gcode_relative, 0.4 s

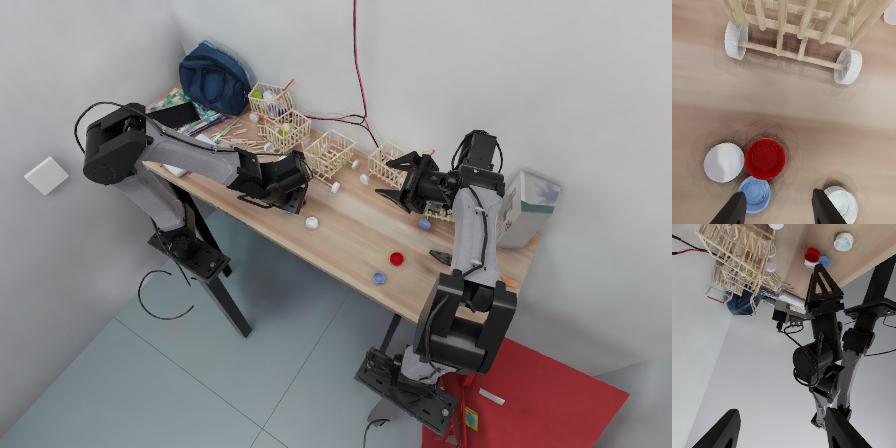R 289 -78 265, 2 90 -43, -93 -13 -33, 59. L 255 150 53, 50 -3 -86, 12 -99 11, 47. Camera -186 -247 907, 44 27 -86, 53 -85 0

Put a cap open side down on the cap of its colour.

T1 G91 G1 X0.0 Y0.0 Z0.0 A0.0 B0.0 C0.0 S60.5
T2 G91 G1 X0.1 Y0.1 Z-0.2 A0.1 B0.1 C0.1 S46.3
